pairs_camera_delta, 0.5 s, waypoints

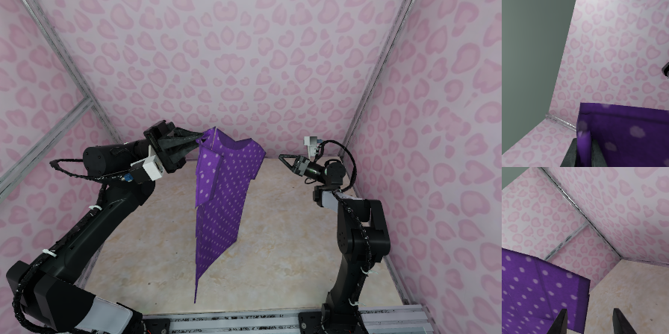R 115 -35 761, -91 -40 13, 18 -8 98, 38. L -106 -57 426, 94 -16 -32, 30 82 48, 11. Camera 832, -2 -67 -74

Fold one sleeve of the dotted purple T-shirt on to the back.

R: position x=-2 y=+4 z=+12 rotation rx=-1.8 ry=-0.1 rz=+0.6 grip=-1 | L: position x=+4 y=-3 z=+21 rotation rx=-4.8 ry=-0.7 rz=-0.4 grip=-11
